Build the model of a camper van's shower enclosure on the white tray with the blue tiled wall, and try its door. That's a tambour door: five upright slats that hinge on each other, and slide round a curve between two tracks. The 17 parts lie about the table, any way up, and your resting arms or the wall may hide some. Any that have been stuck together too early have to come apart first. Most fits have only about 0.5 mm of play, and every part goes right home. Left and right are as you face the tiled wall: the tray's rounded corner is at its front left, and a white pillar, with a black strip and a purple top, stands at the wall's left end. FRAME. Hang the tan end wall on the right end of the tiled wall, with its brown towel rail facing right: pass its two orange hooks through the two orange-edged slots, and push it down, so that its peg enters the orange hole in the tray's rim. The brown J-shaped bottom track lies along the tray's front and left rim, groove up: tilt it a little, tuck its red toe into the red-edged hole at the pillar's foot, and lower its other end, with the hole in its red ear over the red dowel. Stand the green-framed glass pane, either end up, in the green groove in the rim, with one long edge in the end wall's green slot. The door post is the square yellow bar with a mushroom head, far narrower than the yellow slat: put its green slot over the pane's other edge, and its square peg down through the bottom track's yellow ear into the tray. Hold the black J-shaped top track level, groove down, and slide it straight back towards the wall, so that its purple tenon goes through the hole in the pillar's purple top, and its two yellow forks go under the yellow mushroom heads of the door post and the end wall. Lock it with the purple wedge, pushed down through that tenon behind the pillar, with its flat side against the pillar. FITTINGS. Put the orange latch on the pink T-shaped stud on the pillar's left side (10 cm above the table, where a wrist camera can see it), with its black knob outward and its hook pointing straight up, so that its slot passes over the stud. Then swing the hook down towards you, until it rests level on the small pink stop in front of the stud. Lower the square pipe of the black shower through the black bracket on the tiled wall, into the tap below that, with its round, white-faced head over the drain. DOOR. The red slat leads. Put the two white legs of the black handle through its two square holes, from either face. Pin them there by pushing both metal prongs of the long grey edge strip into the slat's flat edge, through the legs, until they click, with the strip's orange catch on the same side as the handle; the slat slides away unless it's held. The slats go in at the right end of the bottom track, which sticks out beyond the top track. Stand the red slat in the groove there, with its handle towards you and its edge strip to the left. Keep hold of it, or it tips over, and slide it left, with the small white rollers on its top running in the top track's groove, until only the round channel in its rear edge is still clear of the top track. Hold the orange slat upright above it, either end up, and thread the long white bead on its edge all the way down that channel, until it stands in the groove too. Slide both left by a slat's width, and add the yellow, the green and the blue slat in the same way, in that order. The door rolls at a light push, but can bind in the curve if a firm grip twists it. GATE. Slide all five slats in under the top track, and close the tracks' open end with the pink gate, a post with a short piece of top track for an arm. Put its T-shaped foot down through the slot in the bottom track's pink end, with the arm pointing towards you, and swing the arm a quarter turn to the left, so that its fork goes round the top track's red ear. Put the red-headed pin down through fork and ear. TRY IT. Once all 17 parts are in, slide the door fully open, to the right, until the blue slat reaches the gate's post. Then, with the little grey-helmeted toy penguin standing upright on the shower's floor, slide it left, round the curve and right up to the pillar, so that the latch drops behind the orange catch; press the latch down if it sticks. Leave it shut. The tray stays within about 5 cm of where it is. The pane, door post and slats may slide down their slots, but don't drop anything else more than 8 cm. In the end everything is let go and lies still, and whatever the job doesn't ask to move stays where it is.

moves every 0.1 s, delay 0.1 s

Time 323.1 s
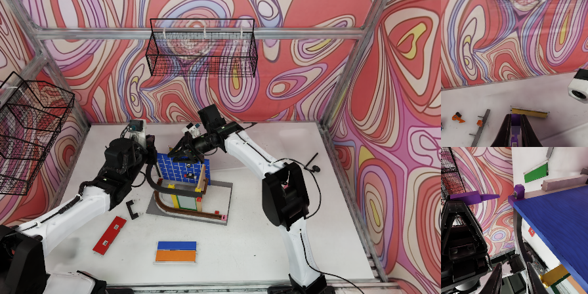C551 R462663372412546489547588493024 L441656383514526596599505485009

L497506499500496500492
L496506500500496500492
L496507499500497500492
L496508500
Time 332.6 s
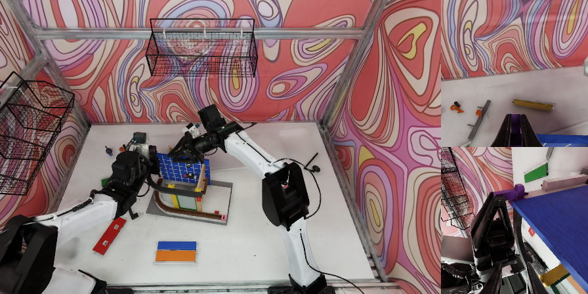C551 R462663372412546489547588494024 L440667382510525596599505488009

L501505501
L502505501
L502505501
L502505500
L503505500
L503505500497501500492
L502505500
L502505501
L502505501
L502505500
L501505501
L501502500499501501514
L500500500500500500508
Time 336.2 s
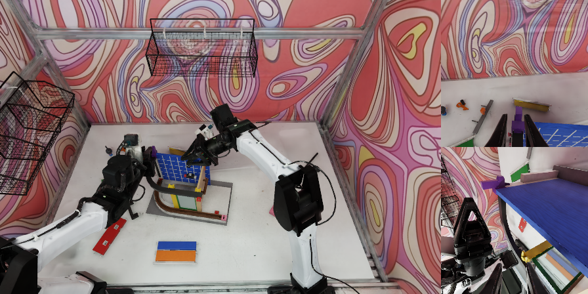C551 R477662368418557495557582493023 L436658374508521597600499492017

R554500489506506485500 L468519504488485497500
R554501488506505485500 L467520512487484497505
R554501488507505484500 L470517519488484496505
R554501488507505484500 L473520523487485496500
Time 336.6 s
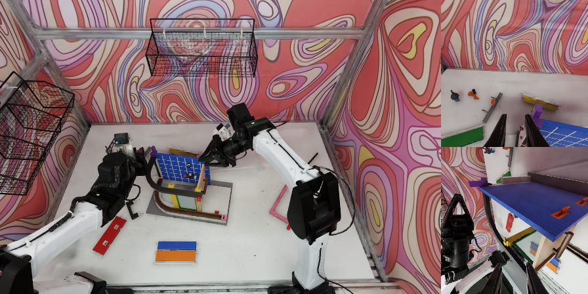C551 R491661366425567503566575495023 L429660377496529596600494505021

R554501486507504484500 L473525524486486496500
R554502486507504484500 L473527525485486496500
R554502485507504484500 L473527525485486495500
R554503484506503483500 L471529525485486496506
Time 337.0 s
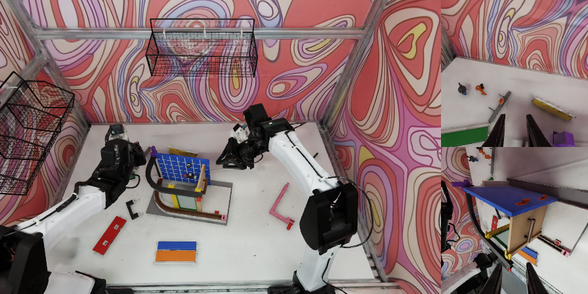C551 R506661363435575511576565496023 L422664385487540591598490518021

R554502484506503483500 L469530523485486496506
R553503484506503483500 L468532522485486497500
R554504482506503482500 L469536522485486498500
R554503481506503482500 L471539522484486499500
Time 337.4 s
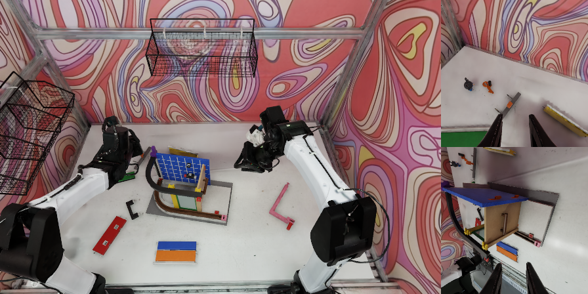C551 R520661360447583518584554498023 L415669394479550584594488531027

R553502481506502482500 L472541521484486500500
R553503480505502481500 L473543521484486501505
R553503480505502481500 L473545520484486501505
R553504479504503481500 L473546519484487502500
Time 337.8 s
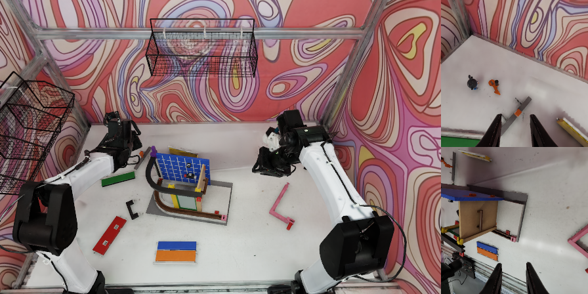C551 R535661355463589526592539499023 L408679405470560574589491544031

R554504478504503480500 L473548518485487502500
R553503478503503480500 L472548516486488503500
R549502479502502481500 L474546514487488503500
R537502483501502485500 L478537507489491503500
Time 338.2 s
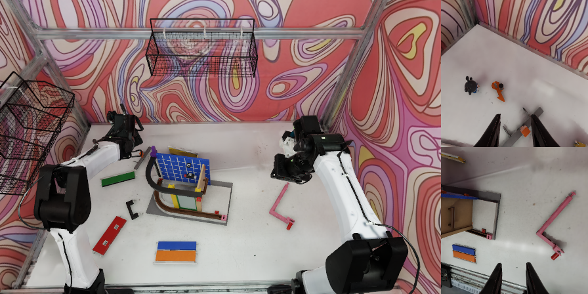C551 R548661351478592532597524498023 L403689413464567565585495553032

R524503486500501490500 L480533504491492503500
R513503489499501493500 L482530502492493503500
R509503491498501496500 L482529504493494503500
R507502492499501497500 L482530503493495503500
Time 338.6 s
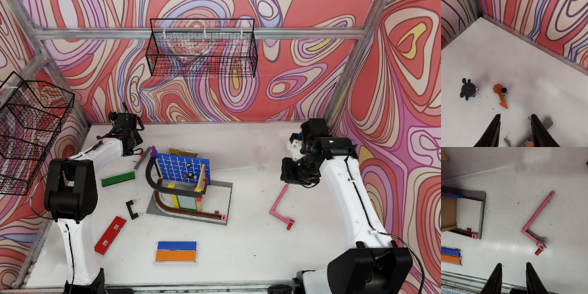C551 R551661350483593532598519498023 L401693415461568562583496555032

R506502492499501497500 L483529500493495503500
R506501492499502498500 L484525500493495503500
R506500493 L486523500494496503500
R504500496 L486523500494496503500
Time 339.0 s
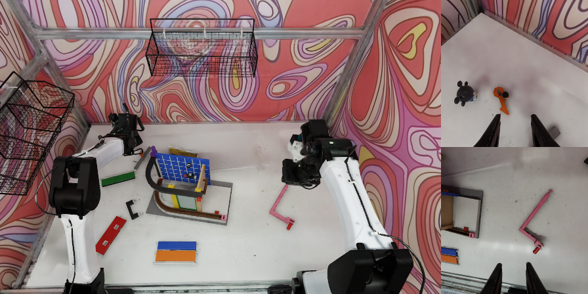C551 R552661348484593532598517498023 L399697417460569561582498557032

R502500497 L486524499493496503500
L486524499494496503500
L487522497494496503500
L488520495494496503500
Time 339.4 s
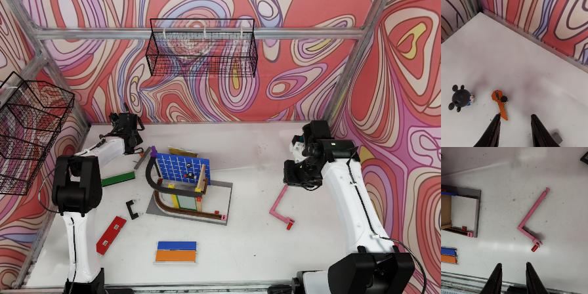C551 R553661348485594532599517497023 L399699418460569560582498557032

L488518495494496503500
L488518495494496503500
L489518494494497503500
L489519494494497502500
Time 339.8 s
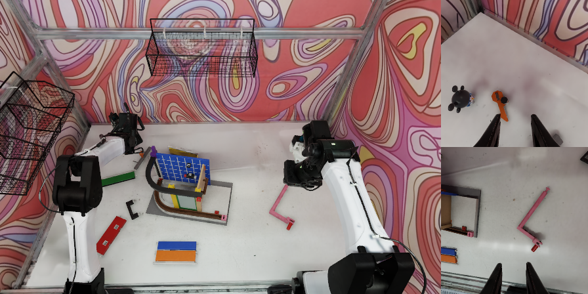C551 R553661347485594532599517497023 L398699419459569559581498558032

L490518494494497502500
L493512495496498502500
L497503498
L500497500
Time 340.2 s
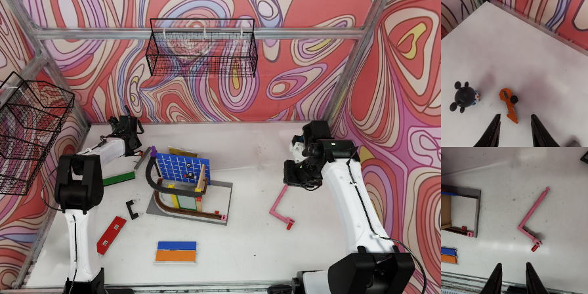C551 R553661347485594532599517497023 L396704417456572554580503560032

L501497501
L502497501
L502497501
L502497501
L502497501
L502497501
L502497501
L501497501
L501497501
L497504505
L494510510
L492515513
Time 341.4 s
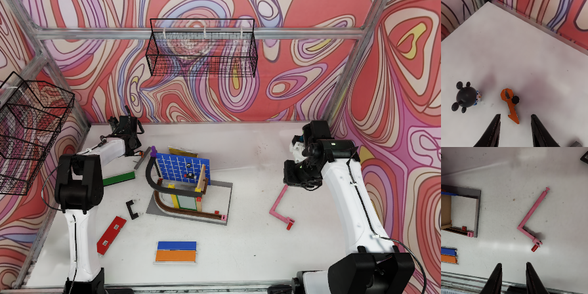C551 R553661347485594532599517497023 L395703418456571555580503560032

L489521513
L488525509
L490524508
L493518508
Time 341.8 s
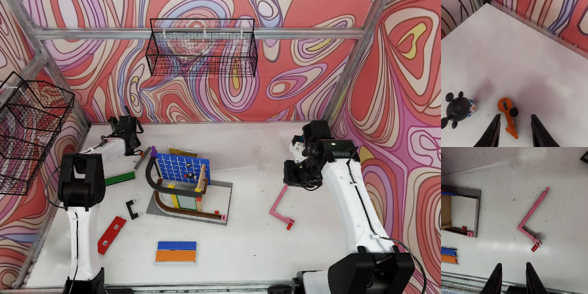C551 R553661347485594532599517497023 L393708420455571554579504561032

L495514508
L497511506
L497511504
L497511502
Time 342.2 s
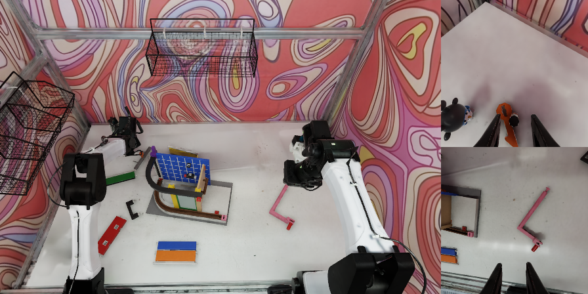C551 R553661347485594532599517497023 L392708422454570555579503561032

L497512502
L497512502499502498469
L498512501499502498469
L498511501499501499488
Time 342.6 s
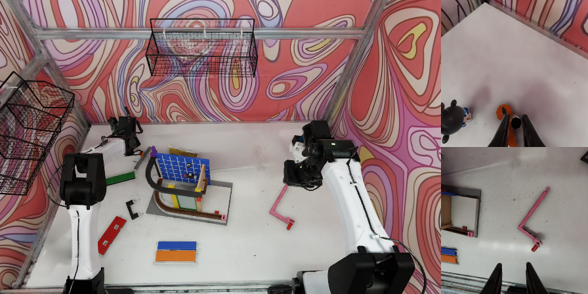C551 R553661347485594532598517497023 L391709423455570556579502561011

L499510499498501499491
L501510497497501500491
L501510496497501499491
L501504496497500499491
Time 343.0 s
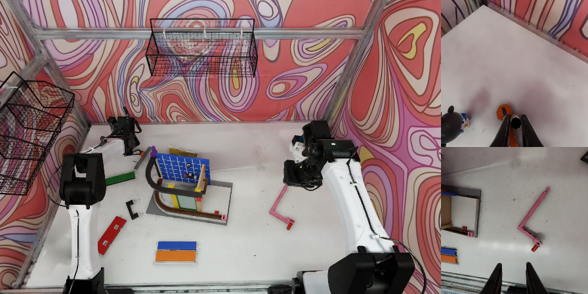C551 R553661347485594532598517497023 L391709424456569557580501560011

L501497496497500499491
L500486495497500500491
L500475495
L500476495
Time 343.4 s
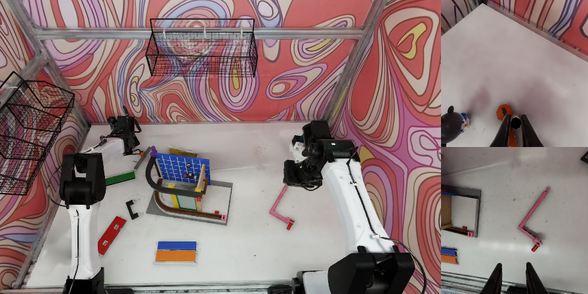C551 R553661347485594532598517497023 L391709423457572555580503560011

L500476497
L500476499
L499476500
L499476501503499500491
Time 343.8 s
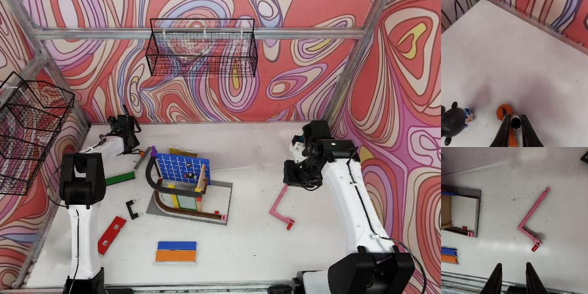C551 R553661347485594532598517497023 L391709422457573553580504560011

L499476501503499500491
L500477501503499500491
L499477502504499500491
L499478504505499500491
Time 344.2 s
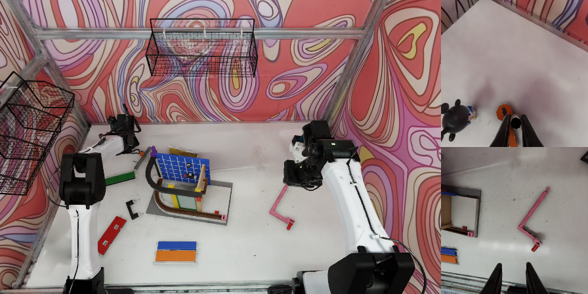C551 R553661347485594532598517497023 L392706421457573553580504560011

L499483504505499500491
L499492503503500501491
hold
L499504501
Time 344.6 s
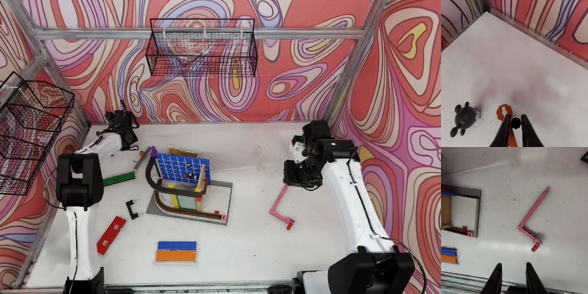C551 R553661347485594532598517497023 L392702422457572555580502560011

L499504501
L499505500
L499505499
L499506498
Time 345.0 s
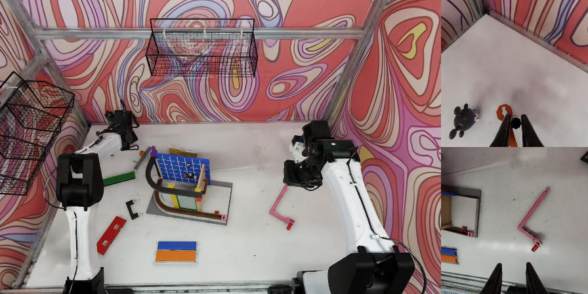C551 R553661347485594532598517497023 L392701423457571556580501560011

L500507498
L500507497
L500507497
L500506497
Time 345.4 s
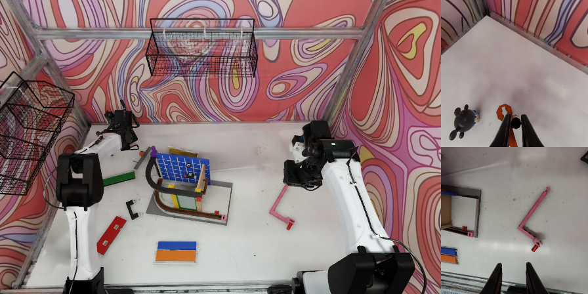C551 R553661347485594532598517497023 L391702423456570556580502560011

L501505499
L500503500
L501502500
L501502500
L501502500
L501502500
L500502500
L500502500
L501502500
L500502500
L500502500
hold
L506498496498501495491
L511494491496502490491
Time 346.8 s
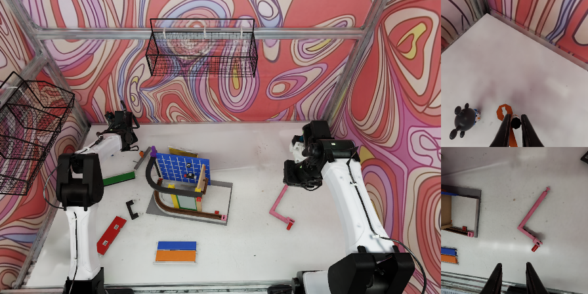C551 R553661347485594532598517497023 L392703422457572554580503559011

L519488485495503484491
L525479483495503478491
L528469480496502475491
L529460480498502473491
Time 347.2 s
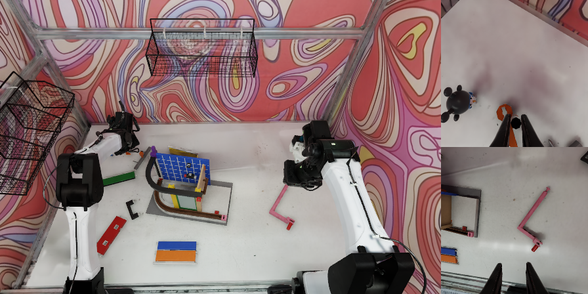C551 R553661347485594532598517497023 L397705416471583547582496557011

L528458479498500472491
L528462477497499471491
L528468476495498471491
L529472474494498471491
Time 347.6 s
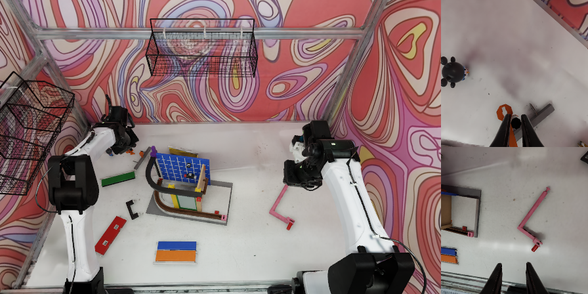C551 R553661347485594532598517497023 L403699411491590542578480559011

L529472474494497471491
L529470474494496472491
L528468476494495472491
L527468477494494472491
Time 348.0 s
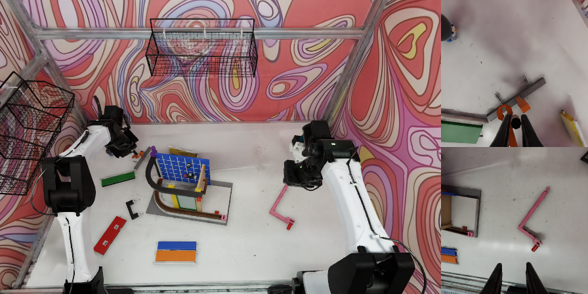C551 R553661347485594532598517497023 L409698404510594534570469565011

L526469478493494472491
L524470478493493472491
L523469479492492473491
L523469479492491473491
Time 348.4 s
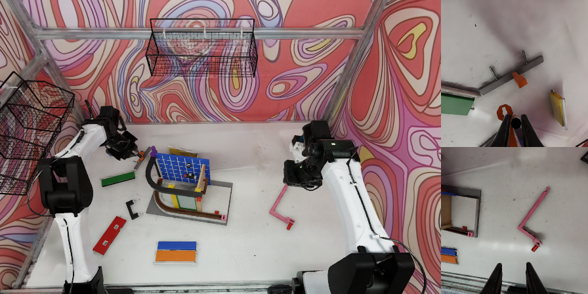C551 R553661347485594532598517497023 L414697399529592526557462573011

L522469479491491473491
L522469480491491473491
L521470479490491474491
L521471479490491474491
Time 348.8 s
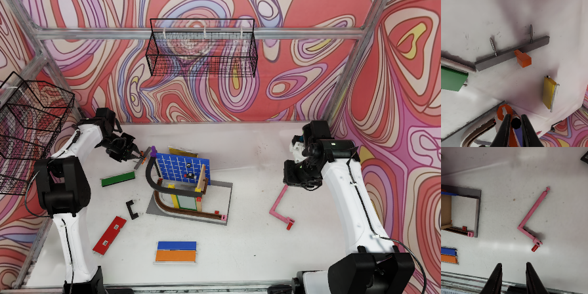C551 R553661347485594532598517497023 L418695395545587521542459581011

L518473482492493479491
L517475482492494480491
L516477483492494481491
L515478482491494481491
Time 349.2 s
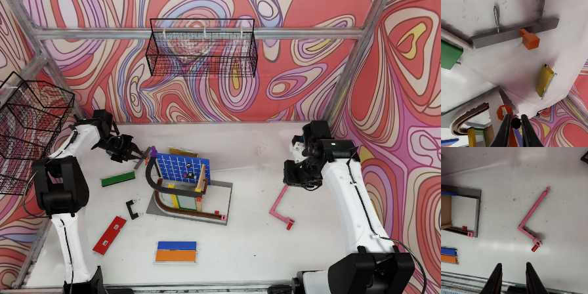C551 R553661347485594532598517497023 L420694393554582518533459585011

L514479482491494481491
L514480483492494482491
L514481483492494482491
L513480485493495483491
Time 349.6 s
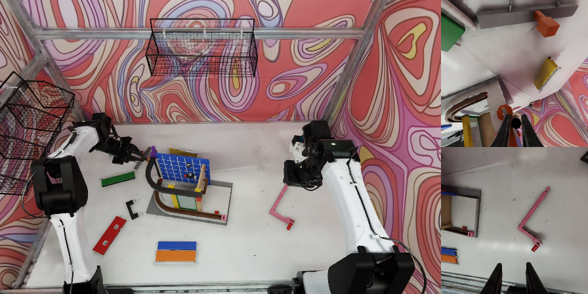C551 R553661347485594532598517497023 L423695389564576514523464590011

L511477489496496487491
L508476492498497490491
L507478492499498492491
L506479492499498492491
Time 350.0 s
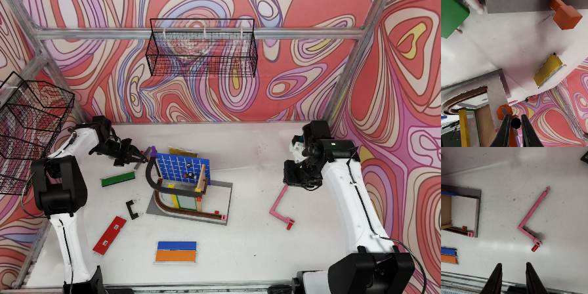C551 R553661347485594532598517497023 L424694389567573514520465591011

L506479492499499493491
L505482494500499494491
L504488495500499496491
L502495497
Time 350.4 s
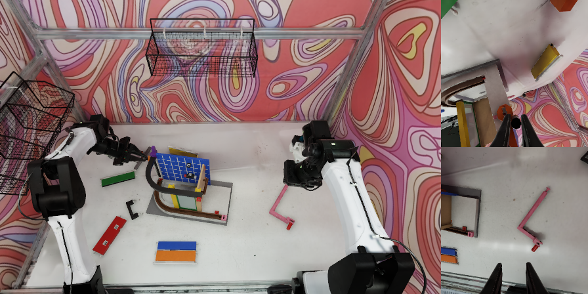C551 R553661347485594532598517497023 L425688387570569515516463591010

hold
L499503500
L499503501
L499503501
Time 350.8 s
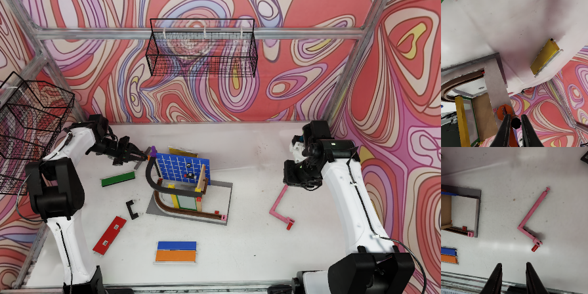C551 R553661347485594532598517497023 L425688387571569515515464592010

L500503501
L500503501
L500503500
L500503500
L500503501
L500503501
L500503500499500499491
L501503500
L502503500499499497491
L503502500499498496491
L503502500500499497491
hold
L501497502
L501497502
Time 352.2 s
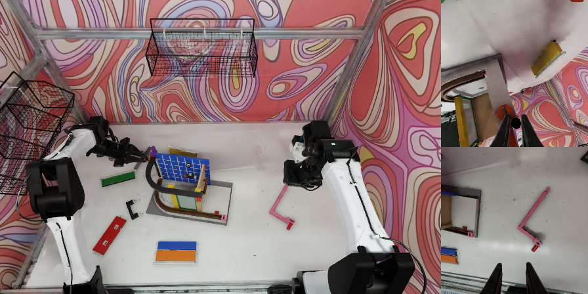C551 R553661347485594532598517497023 L425689387572568515514464592010

L501497501
L501497501
hold
hold
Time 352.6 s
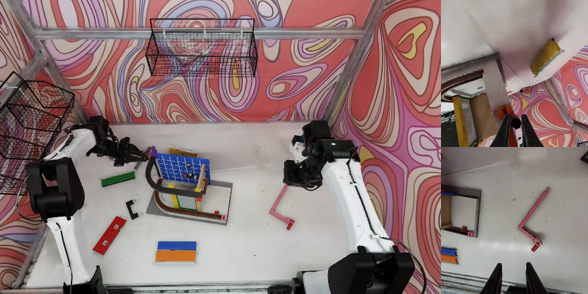C551 R553661347485594532598517497023 L426689387573567516514463592010

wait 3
L500499499
L503499499
L505498498
L506497499
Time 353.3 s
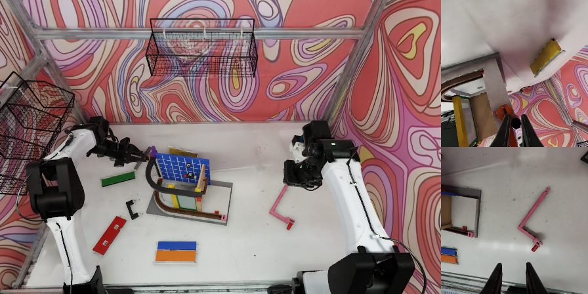C551 R553661347485594532598517497023 L426690387573567515513465593010

L508495499
L508494499
L509493499
L510492499
